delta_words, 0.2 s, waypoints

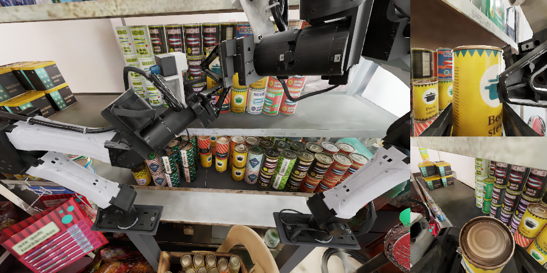R 29 71 334, -68 20 71, 72 -1 69, 83. L 23 116 347, 75 -45 49, 55 1 -84, 53. Camera 570, -2 60 80, 100 4 0

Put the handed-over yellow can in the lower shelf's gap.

R right 0 tipaway 0 open 1 L right 2 up 6 near 10 ccw 1 tipright 1 close 13
